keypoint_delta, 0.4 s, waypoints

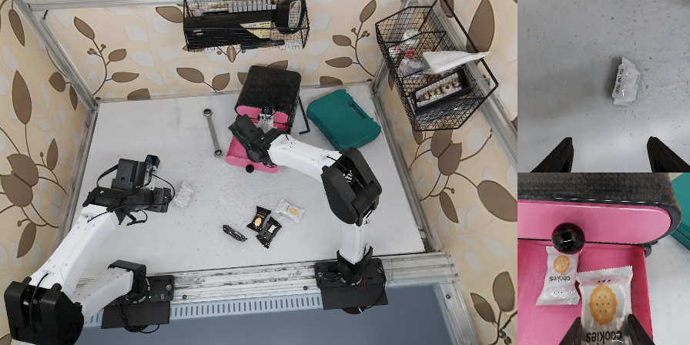R 16 823 599, 15 68 72, 98 -2 -19, 32. L -309 840 407, 9 88 47, 98 0 -20, 63. Camera 969, -1 87 50, 100 1 0

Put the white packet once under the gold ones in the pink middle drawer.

R505543541513493506503494503 L500500500504500499496500500
